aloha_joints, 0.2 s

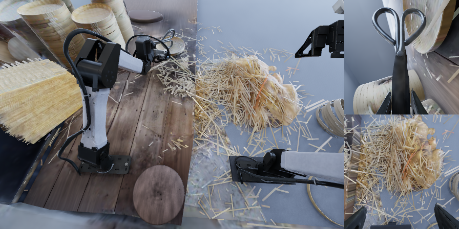R joints -14 76 99 -84 -5 -11, 274 -359 321, 50 -2 -86, -1 -100 1, 92. L joints -15 135 84 38 -14 98, 630 188 106, 98 0 -21, -21 20 -96, 25. Camera -68 20 573, 48 5 -88, 5 -100 -3
[-0.260, 2.358, 1.464, 0.665, -0.250, 1.714, 0.27, -0.238, 1.332, 1.731, -1.460, -0.092, -0.195, 1.00]

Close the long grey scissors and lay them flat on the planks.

[-0.283, 2.358, 1.391, 0.687, -0.281, 1.728, 0.00, -0.238, 1.332, 1.731, -1.460, -0.092, -0.195, 1.00]
